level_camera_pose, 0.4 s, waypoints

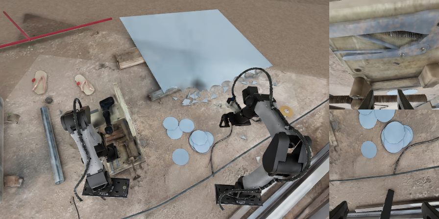R 340 804 403, -26 96 6, 95 24 21, 93. L -275 1104 339, 33 93 16, -34 -4 94, 31. Camera 1224, 1 85 52, 100 -2 0
R585701351474596506595524521093 L431776335533593516466496594031

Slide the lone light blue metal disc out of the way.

R565739354458590497581539544093 L439764321524596515515481597032
